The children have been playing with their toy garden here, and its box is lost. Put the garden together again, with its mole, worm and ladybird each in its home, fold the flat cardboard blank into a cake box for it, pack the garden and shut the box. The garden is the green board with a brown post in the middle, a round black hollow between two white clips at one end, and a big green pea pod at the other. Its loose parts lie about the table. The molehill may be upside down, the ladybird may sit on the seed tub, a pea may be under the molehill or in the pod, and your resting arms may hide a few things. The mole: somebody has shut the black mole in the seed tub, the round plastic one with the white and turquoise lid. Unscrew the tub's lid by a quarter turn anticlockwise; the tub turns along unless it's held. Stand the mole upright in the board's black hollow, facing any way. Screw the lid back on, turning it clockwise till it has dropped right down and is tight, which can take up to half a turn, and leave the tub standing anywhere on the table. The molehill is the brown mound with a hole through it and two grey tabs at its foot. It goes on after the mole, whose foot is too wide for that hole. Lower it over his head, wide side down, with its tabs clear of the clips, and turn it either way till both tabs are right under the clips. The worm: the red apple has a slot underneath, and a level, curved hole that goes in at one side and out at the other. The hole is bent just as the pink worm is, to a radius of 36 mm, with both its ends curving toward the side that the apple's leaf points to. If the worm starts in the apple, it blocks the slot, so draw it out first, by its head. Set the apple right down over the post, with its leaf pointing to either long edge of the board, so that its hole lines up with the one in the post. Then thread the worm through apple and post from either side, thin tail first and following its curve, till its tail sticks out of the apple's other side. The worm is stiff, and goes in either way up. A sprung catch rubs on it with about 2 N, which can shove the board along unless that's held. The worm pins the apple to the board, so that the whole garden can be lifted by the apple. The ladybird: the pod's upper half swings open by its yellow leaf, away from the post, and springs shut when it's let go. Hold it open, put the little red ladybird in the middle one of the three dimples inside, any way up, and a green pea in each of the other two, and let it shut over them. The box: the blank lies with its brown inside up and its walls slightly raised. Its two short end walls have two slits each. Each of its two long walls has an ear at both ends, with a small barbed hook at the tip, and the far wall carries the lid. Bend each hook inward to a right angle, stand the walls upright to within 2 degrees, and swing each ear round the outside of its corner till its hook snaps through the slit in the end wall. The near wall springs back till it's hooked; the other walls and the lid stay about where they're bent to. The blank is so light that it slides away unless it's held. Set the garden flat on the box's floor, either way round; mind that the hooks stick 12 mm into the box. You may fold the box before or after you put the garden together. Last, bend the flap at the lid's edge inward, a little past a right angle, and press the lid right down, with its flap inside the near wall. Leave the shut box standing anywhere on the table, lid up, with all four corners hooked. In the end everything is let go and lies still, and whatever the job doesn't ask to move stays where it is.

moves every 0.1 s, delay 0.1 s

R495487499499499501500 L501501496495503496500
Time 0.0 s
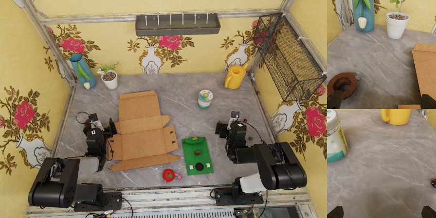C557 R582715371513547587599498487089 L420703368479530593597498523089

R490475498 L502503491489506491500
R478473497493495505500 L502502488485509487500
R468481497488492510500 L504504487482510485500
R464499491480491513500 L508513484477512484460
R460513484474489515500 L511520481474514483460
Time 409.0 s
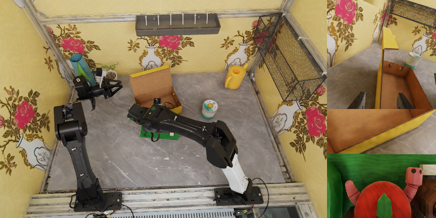C557 R493698360510589545599493492057 L444685412594500534533475409035

R487487535503486504490
R486485538504485505490
R484483546505483506490
R485481537505487506490
R487480540506487506490
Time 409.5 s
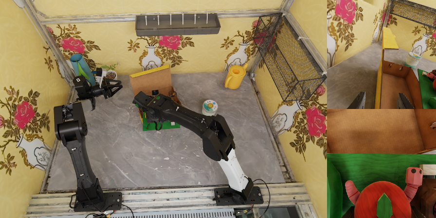C557 R494700373505590544599491507057 L444685412594500534533475409035

R487480542505486506490
R485480547505484507490
R485481537505487507490
R489481534505488506490
R488480530505489506490
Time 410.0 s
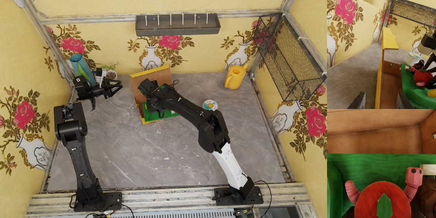C557 R494701388499590543598492520057 L444685412594500534533475409035

R485479531506489506490
R485479526505490506490
R488480519504492506490
R490482516504494506490
R491483513504496506490
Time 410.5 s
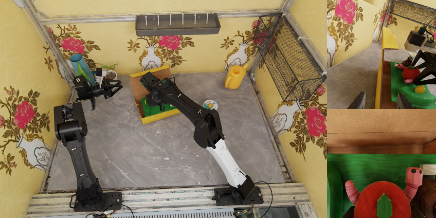C557 R492702397494590543595492530057 L444685412594500534533475409035

R489483514505497506490
R487483514506497507490
R488483514506497507490
R488482514506498507490
R488481515506498508490
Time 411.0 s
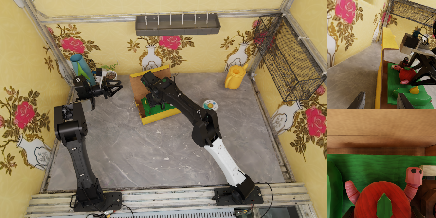C557 R491704399494591542594491532057 L444685412594500534533475409035

R489480513506498508490
R491479509505499507490
R491477508506499507490
R490477508506499507490
R490478507506499507490
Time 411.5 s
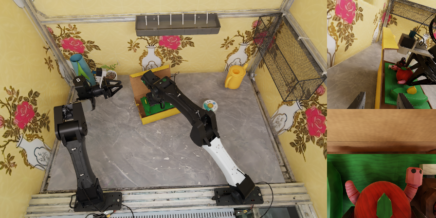C557 R491705401493591542594492533057 L444685412594500534533475409035

R490477507506499507490
R490478507506499507490
R491478507505499506490
R493480505505499505490
R496484504504500504490
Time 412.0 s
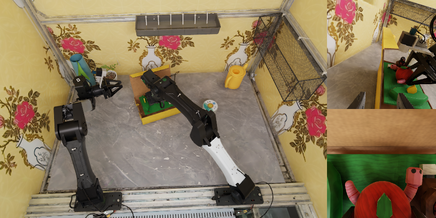C557 R489702402489589545594495533057 L444685412594500534533475409035

hold
R502502497
R501496499
R501495499
R501495499
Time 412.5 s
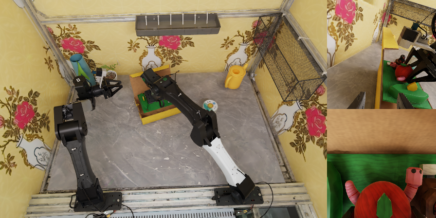C557 R488701403488588546594496533057 L444685412594500534533475409035

R501495499
R500494501
R500495501
R500497501
R500497501
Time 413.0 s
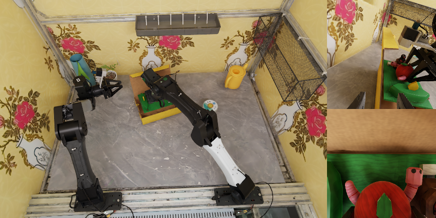C557 R489700403488588546594496533057 L444685412594500534533475409035

R500498501
hold
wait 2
R500504499
R501509498499500499490
R501514499
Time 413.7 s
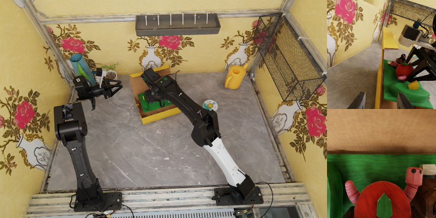C557 R489700402487588546594496533057 L444685412594500534533475409035

R499518501
R499522501498500499490
R499522500
R498521502
R499528501
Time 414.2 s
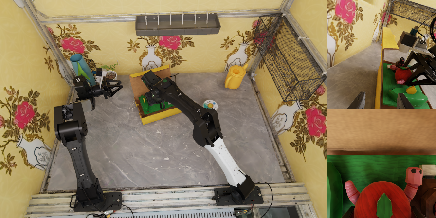C557 R489705402488588545594496533057 L444685412594500534533475409035

R500530500
R500526500
R499515501
R498510503
R497509503
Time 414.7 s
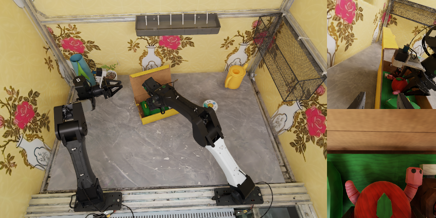C557 R490716401490590543594495534057 L444685412594500534533475409035

R498511502
R500511501
R500512500
R500512500
R501515499
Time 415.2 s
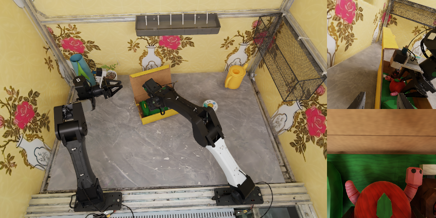C557 R489717402488588545594496534057 L444685412594500534533475409035

R502517498
R502518498
R501514498
R501509499
R501509499
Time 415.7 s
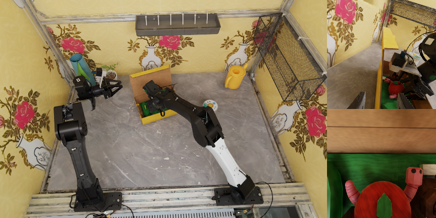C557 R489720402488588545594496534057 L444685412594500534533475409035

R502509498
R502509498
R502509497
R502508498
R502507498
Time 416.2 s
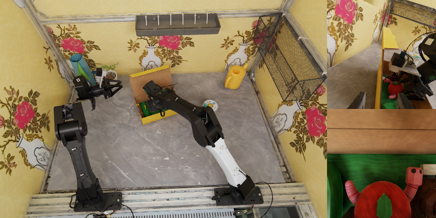C557 R488720403487588546594496534057 L444685412594500534533475409035

R502507497
R502507497
R502507497
R502507497
R502506498
R502505497
R502505498
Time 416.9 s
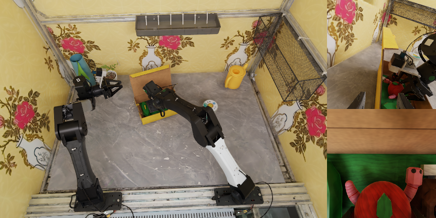C557 R489721403487588545594496533057 L444685412594500534533475409035

R502505498
R502505498
R502505498
R501505498
R501504498
R501504498
R501504498
R501504498
R501504498
R501504498
R501504498
R501504498
R501503498
R501503499
R501503499
R501503499
R501503499
R500503499
R500503499
R500503499
R500503499
R500503499
R500501500
R500499500
R500499500500500500514
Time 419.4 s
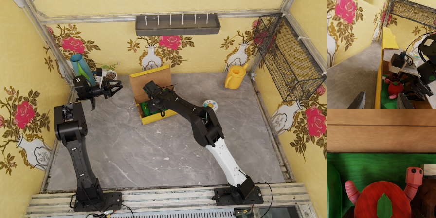C557 R489721402488589545594496533057 L444685412594500534533475409035

R500500500500500500510
R500500500501500500509
R497498503
R497497504502500502500
R497497504502500502500
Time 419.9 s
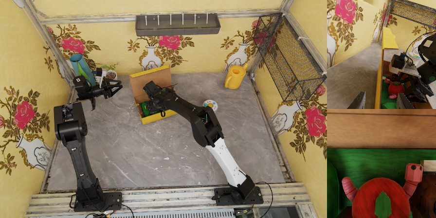C557 R490722401489590543594495533067 L444685412594500534533475409035

R496497504502500502500
R497497504
R499484499
R501472494
R502458489 L506500502
R503444486 L513499504502500500500
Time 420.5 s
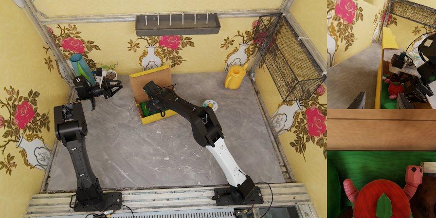C557 R490721401489590543594495533067 L444685412594500533533475409035

R504429487503500502500 L519499505503500501500
R501434491504500503500 L516499505503500501500
R504441481505498504500 L516500507
R509452469505495503500 L516499510
R513459461504494503500 L518499512
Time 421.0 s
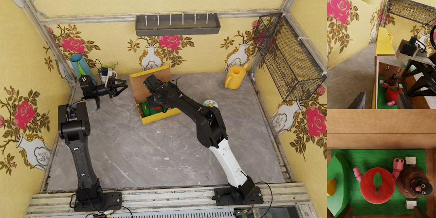C557 R493708397489589543594496533067 L451685413595500532531476408035

R509460464507491505460 L519499514503498501500
R505464470509490507460 L521501513
R504471473508490506460 L519504512
R500476480508491506473 L513507511
R497478484507491506484 L506509510
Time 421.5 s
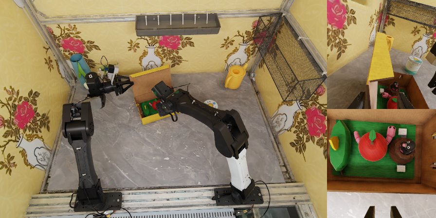C557 R501701383485588544592496538009 L459682415595500531531480407035

R497479485506492505500 L501510509
R497479486506492505500 L499511508
R497478487506493505500 L499511508
R497479488505494504500 L499511508
R496480490505494504500 L499511506
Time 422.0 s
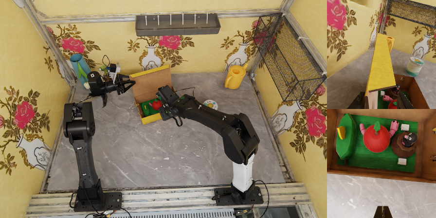C557 R503700379480586546590498543000 L461682416595500532532480407035

R496482490504494503500 L499510503
R498483488504494503500 L500505501
R497483489504494503500
R496483491504495503500
R495482494504496503500
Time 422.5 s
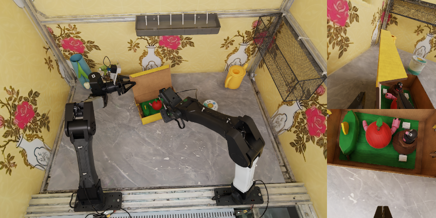C557 R504699376478586547589498545000 L461685417594501533532479408035

R495484495503496503500
R496484495503496502500
R496484495503496502500
R496486496503497502500
R497492497
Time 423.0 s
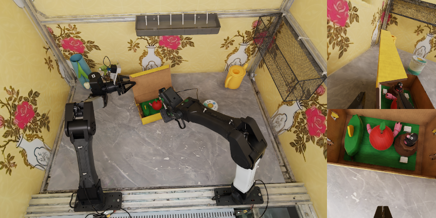C557 R503696375475584548588498547000 L460685417594501533532479408035

R499499499
R500503499
R500503500
R500502500
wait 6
L500499500500500500494
L500499500500500500494
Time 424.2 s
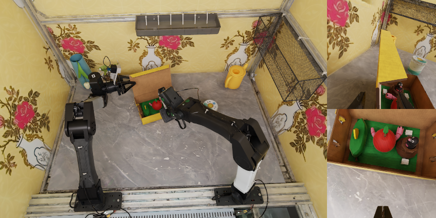C557 R502695375474583549587499549000 L460685417594501533532479408034

L500499500500500500488
L500500500500500500488
L500500500500500500488
L500500500500500500489
L500500500500500500490
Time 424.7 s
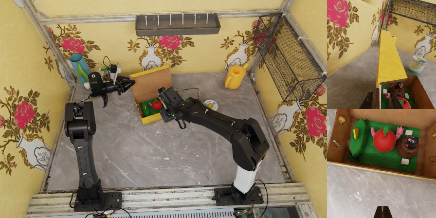C557 R502695375474583549587499549000 L460685418594501533532479408015

L500500500500500500493
L500500500500500500495
hold
hold
hold
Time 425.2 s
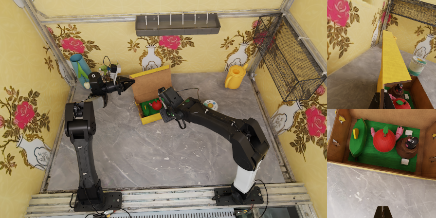C557 R502695375474583549587499549000 L461685418594501533533478408003

L502500493508500502504
L504499486516500505500
L506499479523500507500
L506500475527500509500
L506502475528500509500
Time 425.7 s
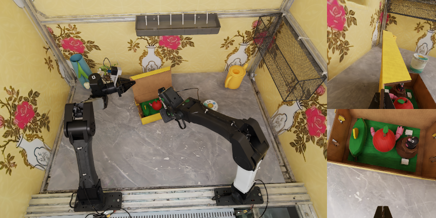C557 R502695375474583549587499549000 L462684414594500533533491406003

L506504475529500509500
L507506475529500509500
L506508475529500509500
L506510476529499510500
L506512476529499510500
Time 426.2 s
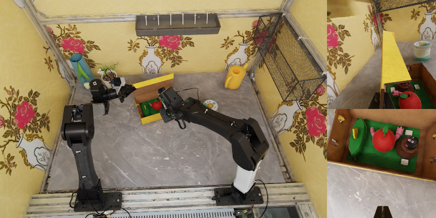C557 R502695375474583549587499549000 L465685406595500532531527409003

L505513477528499510500
L504515479528499509500
L504516480528499509500
L505517480527499509500
L504519482527498509500
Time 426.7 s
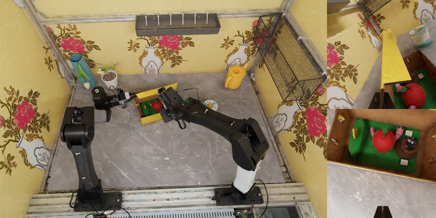C557 R502695375474583549587499549000 L467689398595500532525560424003

L503520483527498509500
L503521485527498509500
L502523487528498509500
L502525488528498509500
L502526489529498509500
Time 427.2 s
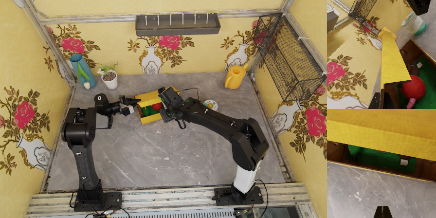C557 R502695375474583549587499549000 L470696392595500531516585450003

L501524491526498508500
L500522494524498508500
L500520495521497507500
L500519496520497506500
L499517496517497505500
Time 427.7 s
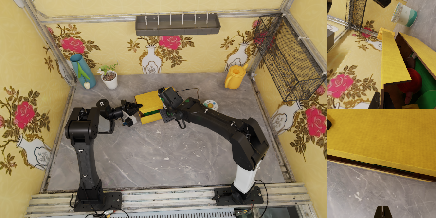C557 R502695375474583549587499549000 L470703389595501531508596473003

L499515498515497505500
L498511499510497504500
L499508499507497502500
L498507499504497502500
L499506500503497501500
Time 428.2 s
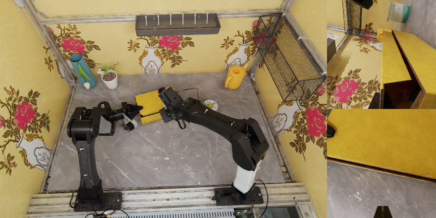C557 R502695375474583549587499549000 L471706388595501530504599485003

L498505500502497501514
L498505500501497501509
L499505499500498500505
L500506498497499500500
L500505498496500499500
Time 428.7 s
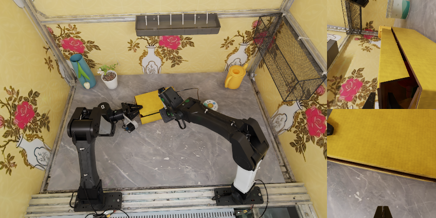C557 R502695375474583549587499549000 L470706389594500533503600492012

L500504498496500499500
L500503499496501499500
L490501495496501499500
L479500492
L472501490
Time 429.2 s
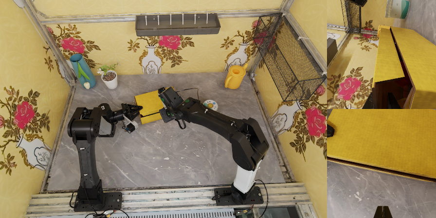C557 R502695375474583549587499549000 L470707388594500534503599490012

L469499489
L473496490
L482494490501503500500
L487492491502503500500
L489491492503503500500
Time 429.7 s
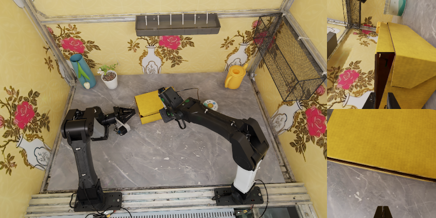C557 R502695375474583549587499549000 L460709385593501536504599486012

L489490494503503500500
L489490495503502500500
L490490495502502500500
L490491495502502500500
L490491495502502500500
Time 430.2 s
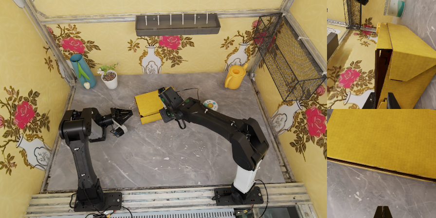C557 R502695375474583549587499549000 L456709384594501535504599486012

L492490496502502501500
L495490497502502501500
L497490498502502500500
L498488498503502500500
L498488498503502500500
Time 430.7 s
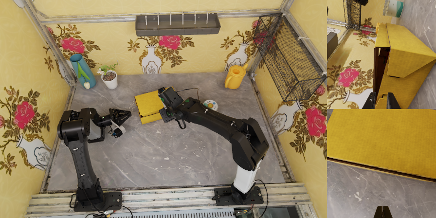C557 R502695375474583549587499549000 L455710383594501535504599485012

L497489499503502500500
L497490499503501500500
L498491500
L499493500
L500497501
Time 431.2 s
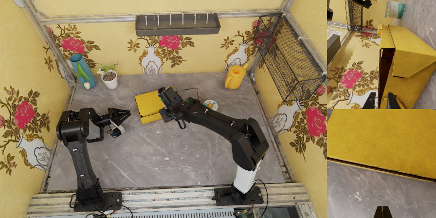C557 R502695375474583549587499549000 L454707382594500533504599488012

hold
hold
hold
R495500512
R490501524500501500500
R485501536
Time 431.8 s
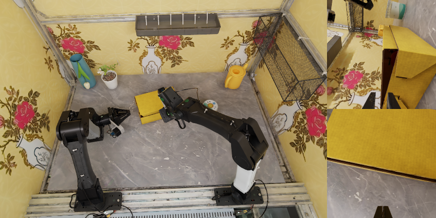C557 R501695376474583549587498549000 L454707382594500533504599488012

R485502541500502501500
R490501536
R495511527
R498519516
R499518509
